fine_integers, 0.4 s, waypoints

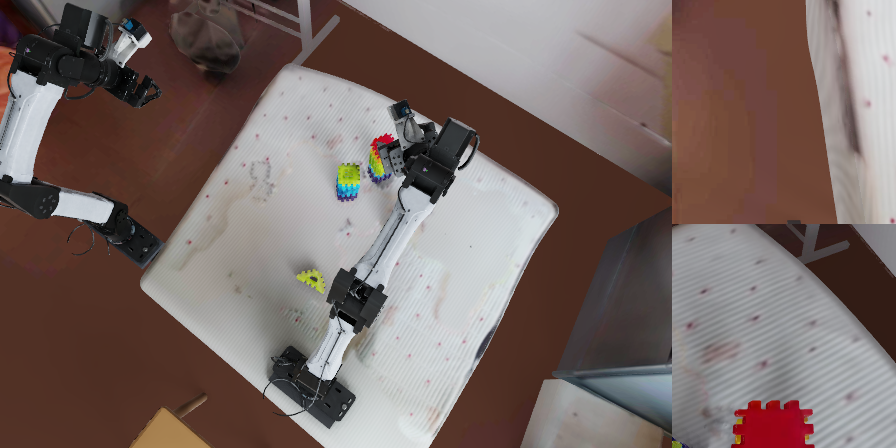R 510 -160 279, 40 69 -61, 89 -46 7, 81. L 274 352 315, 48 0 -88, 0 -100 0, 94. Camera 30 -353 1234, 25 18 -95, 60 -80 0
50996,-15954,27926,-21116,-13364,-10941,8101,27404,35195,31526,30383,-47,7844,9427

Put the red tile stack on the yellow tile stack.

51155,-15996,28091,-21097,-13406,-11013,8154,27412,35172,31542,30379,-76,7855,9460
